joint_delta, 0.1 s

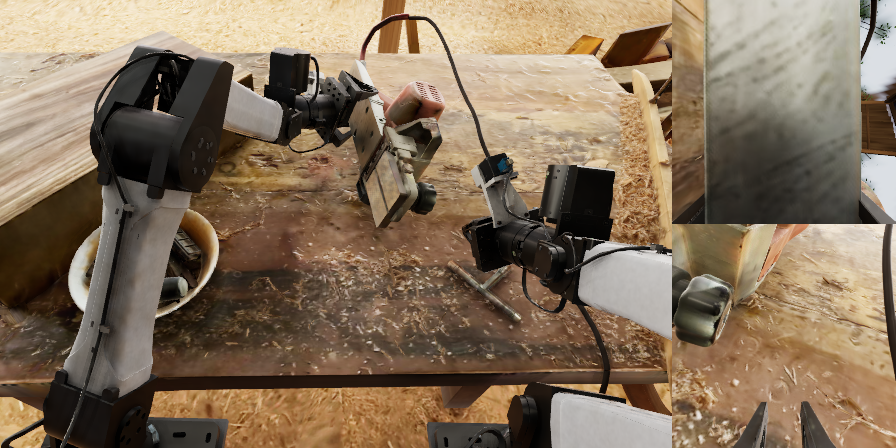R joints -9 67 21 3 -18 -22, 305 -223 71, 73 21 -65, 32 -94 6, 26. L joints -17 138 95 22 37 -70, 574 -55 98, 53 -79 -30, 6 -31 95, 79. Camera -77 1 542, 63 -1 -77, 1 -100 2

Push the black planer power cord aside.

R388700638604235521484 L498502500499495509459
